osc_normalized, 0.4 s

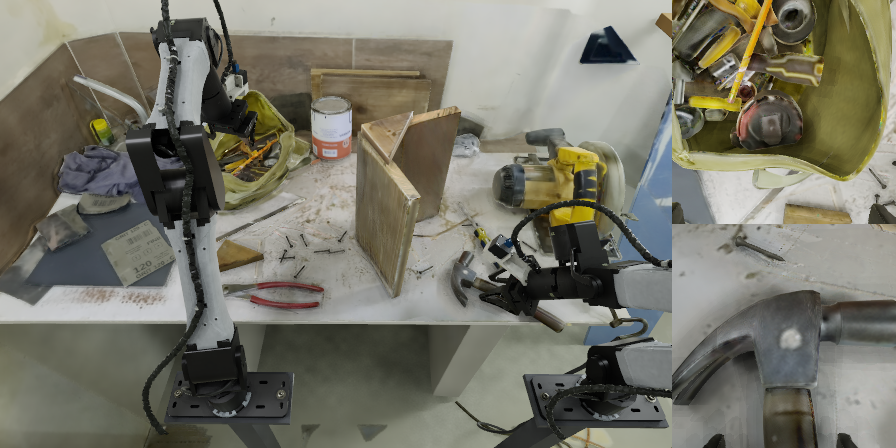R 208 -179 24, 36 60 -72, 84 -54 -3, 53. L 459 351 201, 24 -7 -97, -27 -96 0, 86. Camera -215 119 724, 64 2 -77, 1 -100 -1

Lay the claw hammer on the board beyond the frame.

[-0.011, 0.048, -0.058, 0.008, 0.018, 0.031, -0.11, 0.000, 0.000, 0.000, 0.000, 0.000, 0.000, -0.84]
